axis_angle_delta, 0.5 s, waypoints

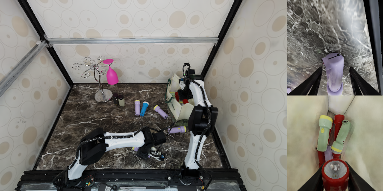R 459 -352 150, 24 -3 -97, 16 -99 7, 43. L 137 -79 26, 3 2 -100, -88 47 -2, 66. Camera -120 -59 878, 64 -2 -77, -1 -100 1

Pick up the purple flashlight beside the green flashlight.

right position: -1.9 -0.1 -7.5; rotation: -0.29 0.93 0.22 11.8; gripper: 2.9
left position: 0.1 0.5 -0.6; rotation: 0.76 0.35 0.55 0.7; gripper: 4.5
